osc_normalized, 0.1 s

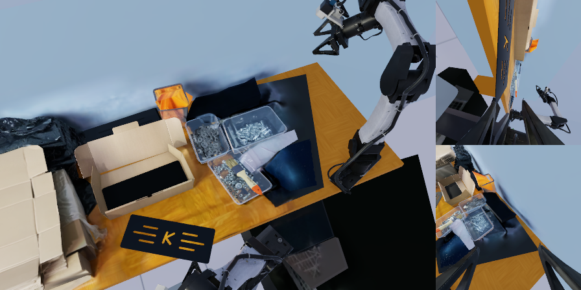R 325 -337 283, 64 46 -62, 57 -82 -2, 91. L 96 377 34, 76 -61 -22, 19 -11 98, 39. Camera -134 499 999, 43 -38 -82, -67 -75 0

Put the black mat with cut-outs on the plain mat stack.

[0.000, 0.000, 0.000, 0.000, 0.000, 0.000, -1.00, 0.000, -0.001, -0.005, 0.000, 0.000, 0.000, 0.15]
